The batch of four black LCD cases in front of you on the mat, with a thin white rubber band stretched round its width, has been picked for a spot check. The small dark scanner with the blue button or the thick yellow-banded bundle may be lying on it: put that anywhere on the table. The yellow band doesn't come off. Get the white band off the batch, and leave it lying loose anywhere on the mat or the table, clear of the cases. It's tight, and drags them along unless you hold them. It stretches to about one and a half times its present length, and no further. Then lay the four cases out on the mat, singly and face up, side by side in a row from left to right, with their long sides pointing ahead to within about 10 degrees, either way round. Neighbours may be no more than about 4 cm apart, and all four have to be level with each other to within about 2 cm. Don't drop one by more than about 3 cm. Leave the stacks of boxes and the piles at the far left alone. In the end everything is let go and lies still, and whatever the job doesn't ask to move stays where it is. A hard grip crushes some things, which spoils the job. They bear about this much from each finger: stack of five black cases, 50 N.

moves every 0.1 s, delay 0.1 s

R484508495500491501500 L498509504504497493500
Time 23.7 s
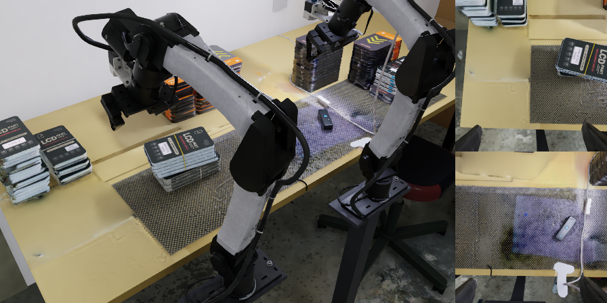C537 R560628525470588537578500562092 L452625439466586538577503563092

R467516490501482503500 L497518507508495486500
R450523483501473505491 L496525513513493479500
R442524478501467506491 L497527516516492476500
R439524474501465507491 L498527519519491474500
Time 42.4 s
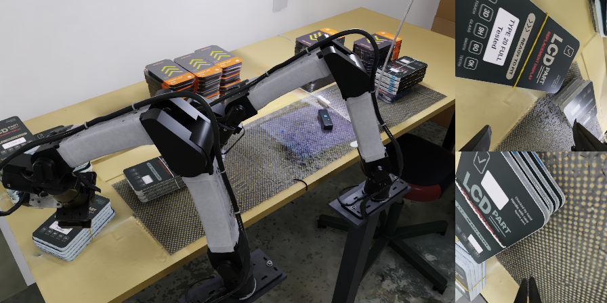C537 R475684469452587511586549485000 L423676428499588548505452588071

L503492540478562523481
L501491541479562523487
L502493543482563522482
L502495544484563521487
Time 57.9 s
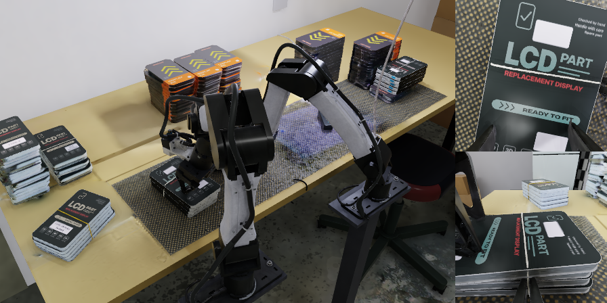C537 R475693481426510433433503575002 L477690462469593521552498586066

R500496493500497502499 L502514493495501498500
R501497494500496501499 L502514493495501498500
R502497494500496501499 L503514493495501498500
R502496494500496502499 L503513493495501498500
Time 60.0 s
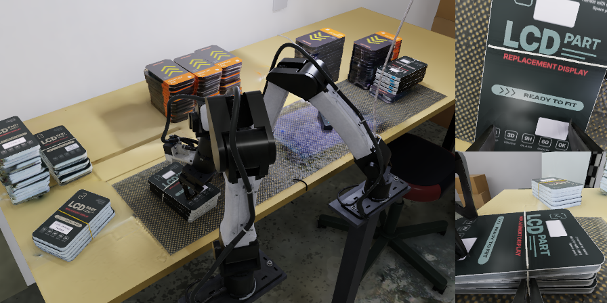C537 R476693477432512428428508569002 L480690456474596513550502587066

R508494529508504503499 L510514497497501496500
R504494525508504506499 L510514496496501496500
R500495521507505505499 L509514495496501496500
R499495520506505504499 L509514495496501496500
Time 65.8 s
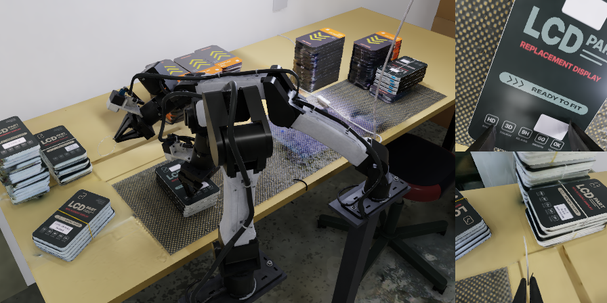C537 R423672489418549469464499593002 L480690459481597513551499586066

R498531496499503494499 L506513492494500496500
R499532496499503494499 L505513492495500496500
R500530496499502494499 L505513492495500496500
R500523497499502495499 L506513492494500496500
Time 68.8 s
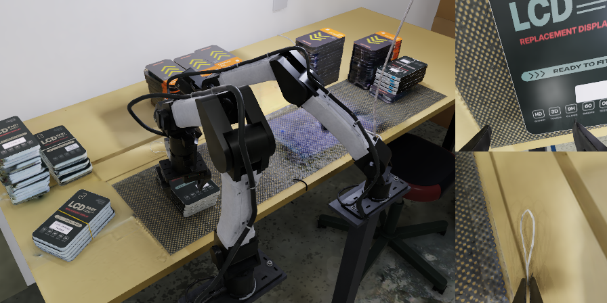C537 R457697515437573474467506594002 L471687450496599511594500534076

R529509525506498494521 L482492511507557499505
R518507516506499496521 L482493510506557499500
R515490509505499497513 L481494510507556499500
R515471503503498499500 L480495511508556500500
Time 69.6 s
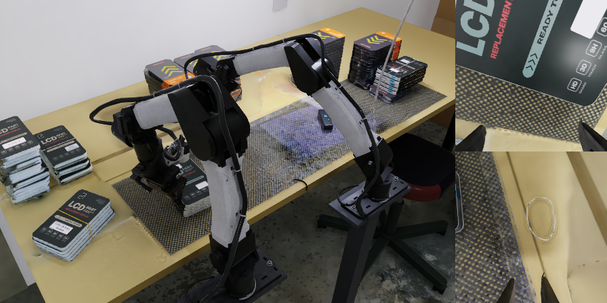C537 R473688521444579474465506593021 L459690449514599510580494440085

R552447468497485514500 L491522515507516500500
R553454463495483515500 L495524513505509499500
R545461466496484514500 L500522508503505497500
R535463471497485514500 L502519505502502497500
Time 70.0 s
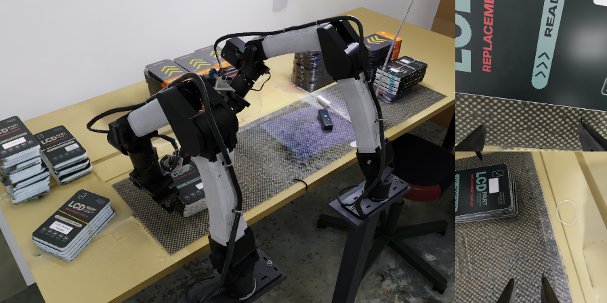C537 R492672512439571464455506589021 L456697452514598511569498427085

R519474482499489511500 L502511505503501497500
R508484490500493508500 L501505505503501498500
R502491495500496506500 L501502506503501498500
R502493496500497503500 L501501506503501498500
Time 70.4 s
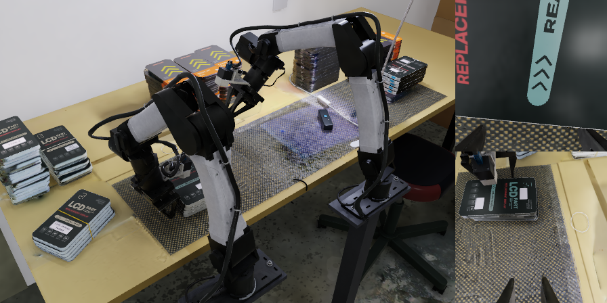C537 R498665507437565457446504584021 L456701451515598510568497427085

R502493497500498503500 L501501506503500497500
R502492498500499503500 L501501506503500498500
R501493499 L500501505503500498500
R501495499 L500500504
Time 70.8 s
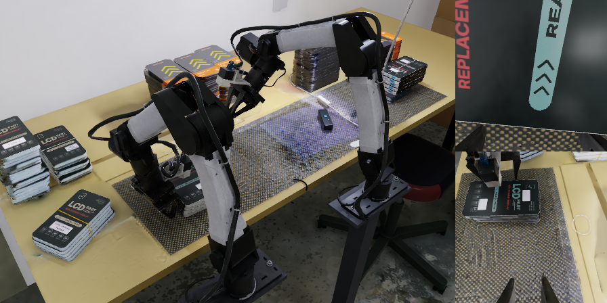C537 R499664507436564456445503584021 L456701452516598512568498427085

L500500502
hold
L499499501
L498499501
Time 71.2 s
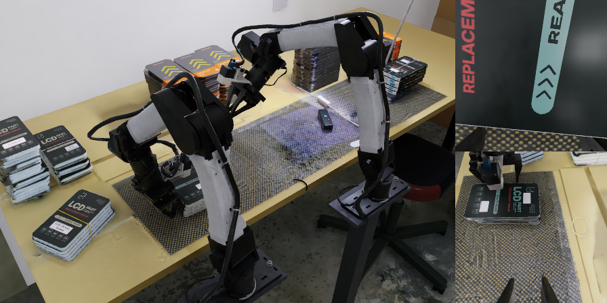C537 R499663506436563456445502583021 L457701453517598513568498426085

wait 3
L498499501
L498499501
hold
L502499507
L506499512
L512499514
L517499515
L521499512
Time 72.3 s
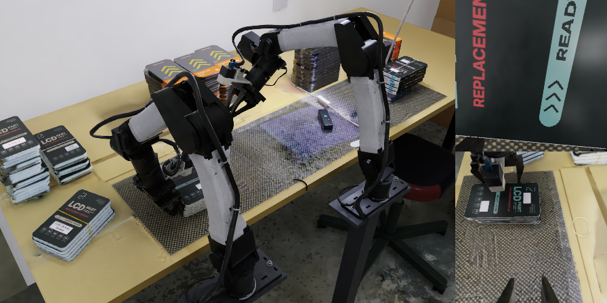C537 R499663506436563456445502583021 L458701455517598513567498426085

L522499509
L524499507
L529498509
L526497507501498497500
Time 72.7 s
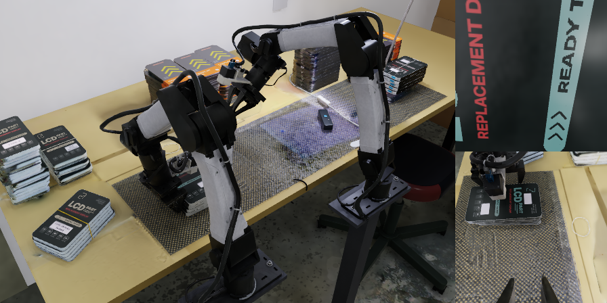C537 R499663506436563456445502583021 L461702458514598512567499426085

L520497504501498497500
L507492500499498500500
L498487498496499503500
L488482498494499507500
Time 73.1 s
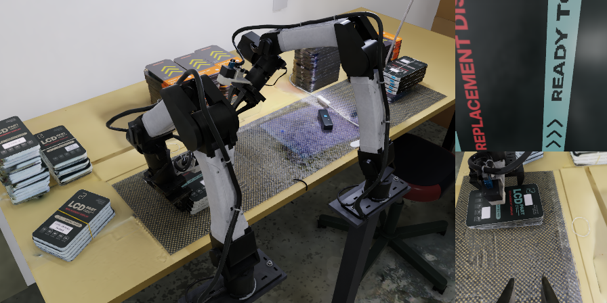C537 R499663506436563456445502583021 L463702458515598510567498426085

L477480500493500511500
L480491499494500510500
L486504497495500508500
L495509494495500505500
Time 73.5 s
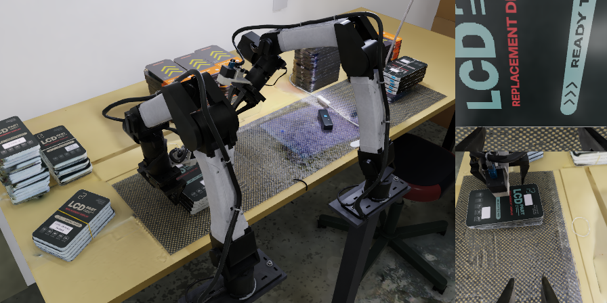C537 R499663506436563456445502583021 L458697459509599507568499426085

L498506495496500503500
L500503494496500502500
L501503495496500502500
L501503495496500502500
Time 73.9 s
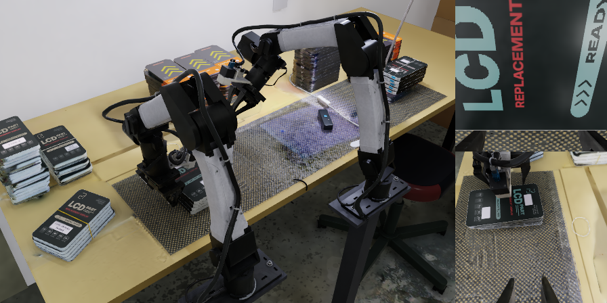C537 R499663506436563456445502583021 L457698459507600505568499426085

L501503495497500502500
L501502495
L502502496
L503502497
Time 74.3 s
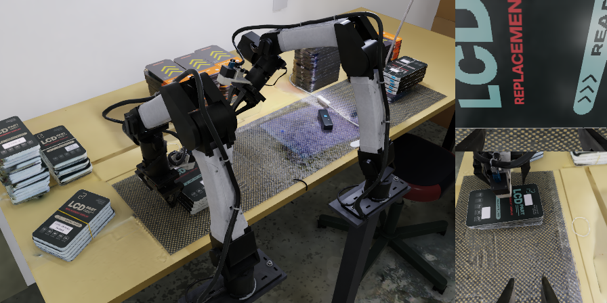C537 R499663506436563456445502583021 L456698458505600503568499426085

L503501498
L503501499
hold
hold
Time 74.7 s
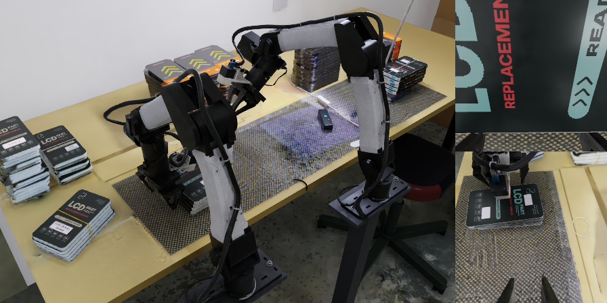C537 R499663506436563456445502583021 L457699457505600502568498427085

hold
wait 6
R512498512500506497508 L506499507
R525497523500513494508 L513499512
R536496533500519491512 L519499518
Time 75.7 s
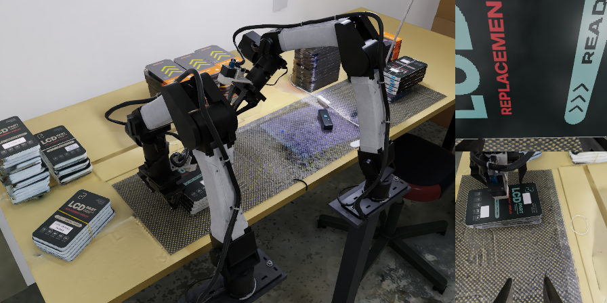C537 R500663509435564458448503585027 L458699458505600502567498426085

R540495535500521490508 L521499521
R540497535499522489512 L524499525
R540499534499522488508 L526499529
R540500534498522488512 L528499533501497499500
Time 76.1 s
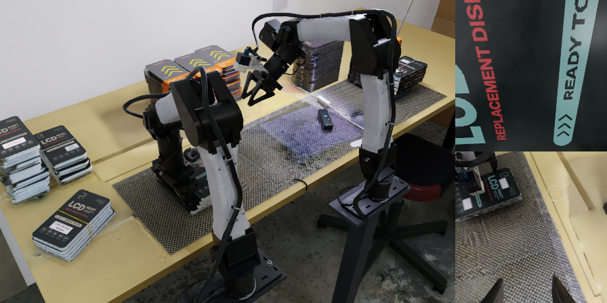C537 R513661521433570474469505595043 L466699464504600501566498425085

R540500535499522488508 L528500533501497499500
R540497537500523489512 L529501533500497498500
R539494538501523489509 L531501532500497498500
R539490540501523490512 L532502533500496498500
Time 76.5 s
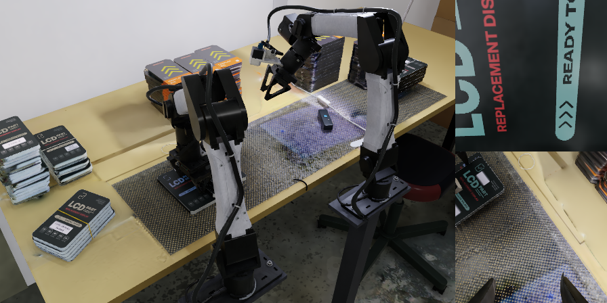C537 R526662533438577489494510599058 L476699473503600501566499424085

R539488542502523490508 L533501534501496498500
R539489542502523490512 L534501535501496497500
R539492542501523489509 L535501535501497497500
R540495542500523488512 L535502535501497497500
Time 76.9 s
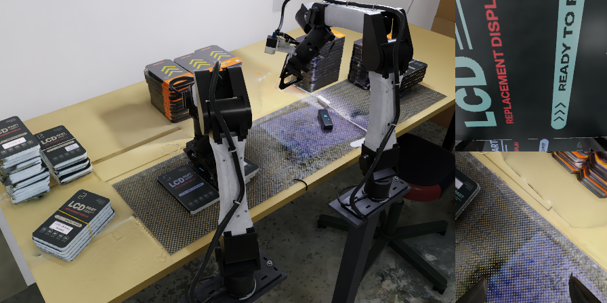C537 R539658545445583505520508598074 L486699483502600501566500425085

R540499543499523488508 L536502534501497497500
R539503541499522488511 L536502534501497496500
R538503540499522489508 L536502534502497495500
R525503528499515492500 L536502534502497494500
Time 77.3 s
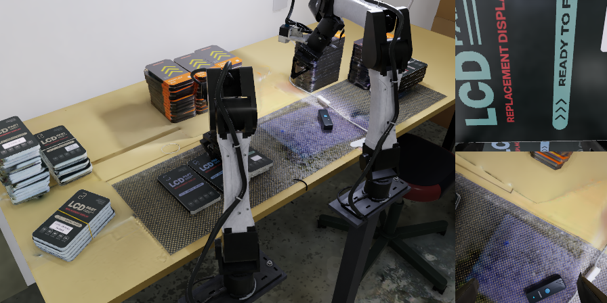C537 R552656558456588518543503590089 L496699493502600502566501425085

R513504517498509495500 L537502533503497494500
R504505508498503497500 L539501534504498492500
R501505507498501498500 L538501533505498490500
R500505506 L538501533506498488500
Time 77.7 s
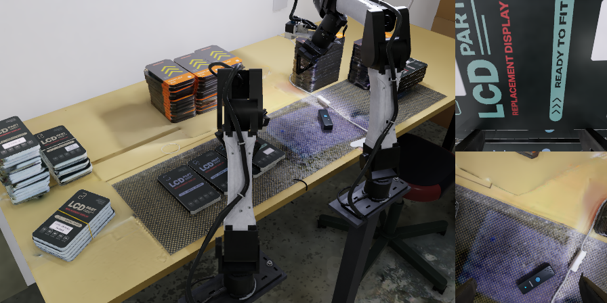C537 R557656562462590521552501586091 L507699503505600507566501425085

R500505506 L538502533507498487500
R500505505 L539501534508499486500
R500503503 L540501533508499486500
L541501533509499485500
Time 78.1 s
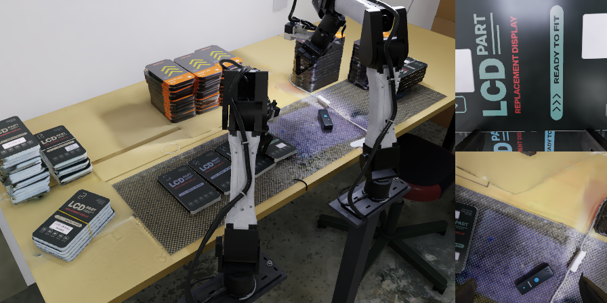C537 R557657564463591520552502585091 L518699513515598516567502426085

L541501533509500485500
L532488524505500487500
L523475517503500490500
L507459504503499494500
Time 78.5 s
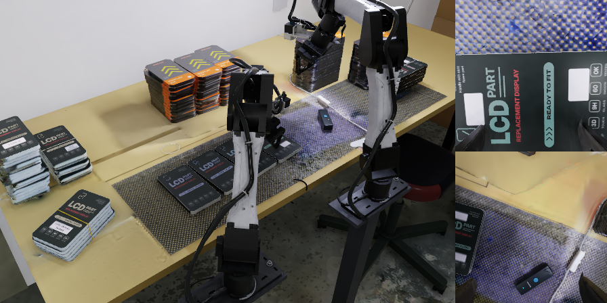C537 R557657564464591520552502585091 L528697522526594524568501426085

L497449494504500498500
L483440478505500502500
L473427472510500504500
L465426464511501507500
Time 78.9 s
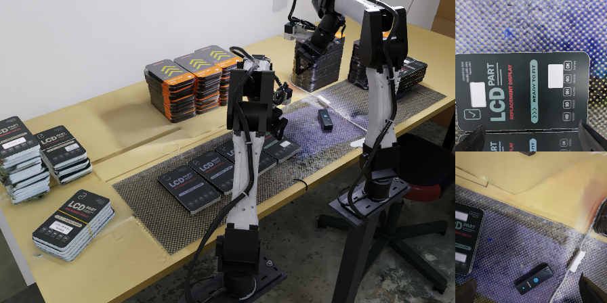C537 R557657564464591520552502585091 L528686517527593524568499426085

L457434461510500509500
L455443460508500511500
L455447459506500512500
L460453464506501511500
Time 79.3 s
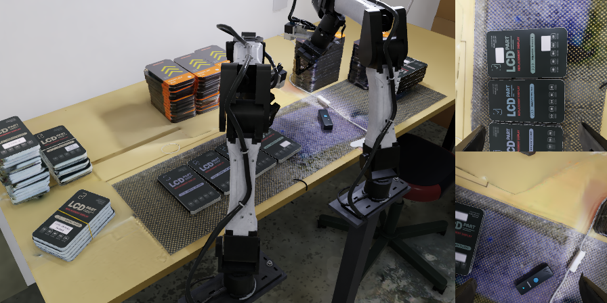C537 R557657564464591520552502585091 L518664503520593532568510427085

L464458470506501510500
L475474482504501507500
L484488492502501505500
L490497497501501503500
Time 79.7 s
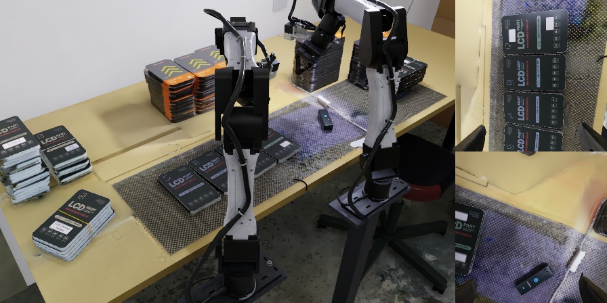C537 R557657564464591520552502585091 L510652494514592537566519428085

L491499498
L492498498
L492496499
L493496499
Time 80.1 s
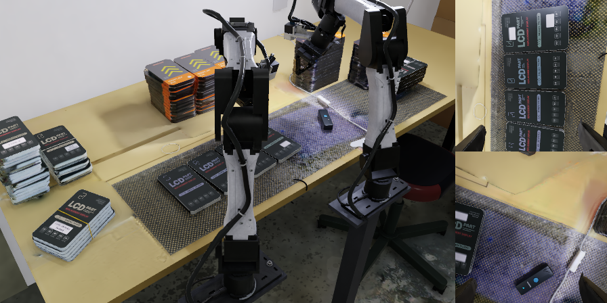C537 R557657564464591520552502585091 L509652494513592536566520427085

L496496499
L498496499
L500497500
L500498500
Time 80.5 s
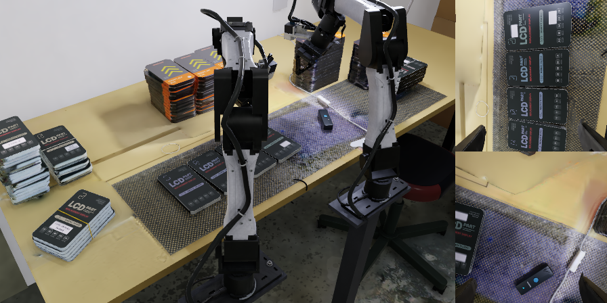C537 R557657564464591520552502585091 L508652494512592537565521427085

hold
hold
hold
hold
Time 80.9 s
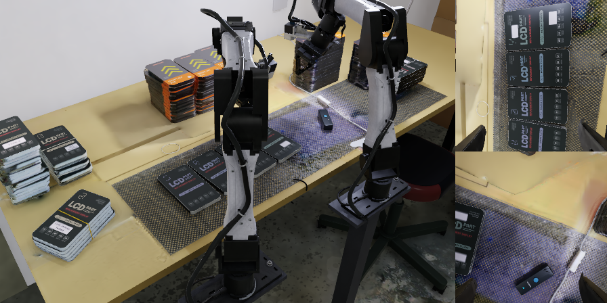C537 R557657564464591520552502585091 L508652494512592537565521427085

hold
hold
hold
hold
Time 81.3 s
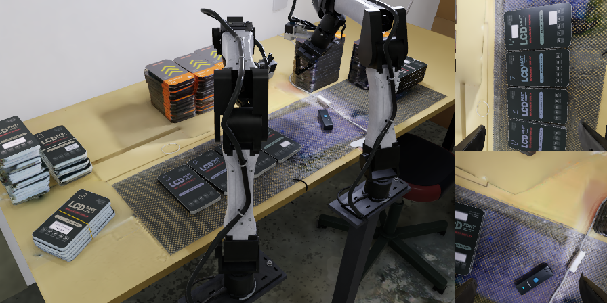C537 R557657564464591520552502585091 L508652494512592537565521427085

hold
hold
hold
hold
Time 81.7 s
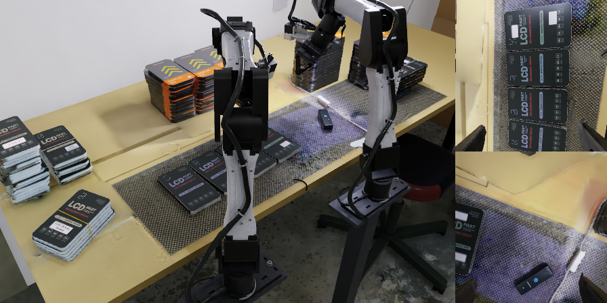C537 R557657564464591520552502585091 L508652494512592537565521427085

done
